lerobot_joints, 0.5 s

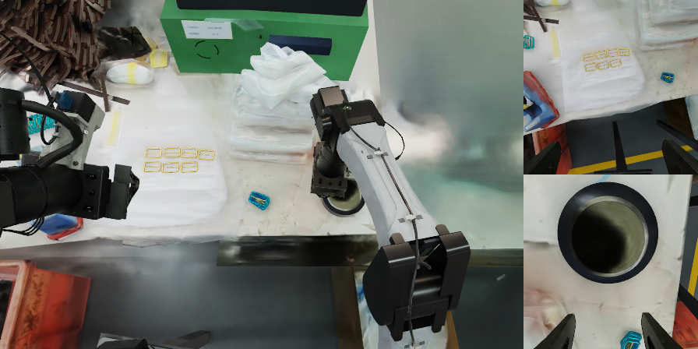R joints 19 131 118 -78 1 109, 415 -86 76, -2 -3 -100, -100 -1 2, 61. L joints 12 76 99 -85 7 11, 271 267 309, 48 -2 -88, -2 -100 1, 92. Camera 133 12 743, 39 6 -92, 15 -99 0
{"right_j1.pos": 19.4, "right_j2.pos": 130.9, "right_j3.pos": 118.0, "right_j4.pos": -78.4, "right_j5.pos": 1.0, "right_j6.pos": 108.7, "right_grip.pos": 66, "left_j1.pos": 12.3, "left_j2.pos": 76.4, "left_j3.pos": 99.1, "left_j4.pos": -84.9, "left_j5.pos": 7.0, "left_j6.pos": 11.4, "left_grip.pos": 100}

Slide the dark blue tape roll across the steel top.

{"right_j1.pos": 20.2, "right_j2.pos": 134.6, "right_j3.pos": 122.7, "right_j4.pos": -78.8, "right_j5.pos": -0.1, "right_j6.pos": 113.4, "right_grip.pos": 65, "left_j1.pos": 12.3, "left_j2.pos": 76.4, "left_j3.pos": 99.1, "left_j4.pos": -84.9, "left_j5.pos": 7.0, "left_j6.pos": 11.4, "left_grip.pos": 100}
